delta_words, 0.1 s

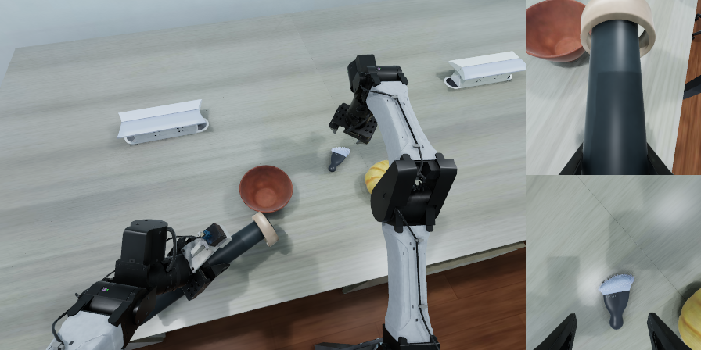R 243 607 499, 5 97 22, 87 7 -50, 66. L -96 591 147, 59 70 40, 57 -1 -82, 45. Camera 701, 0 86 52, 100 0 0

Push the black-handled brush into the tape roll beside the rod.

R down 2 near 2 tipaway 0 close 1 L right 0 close 45
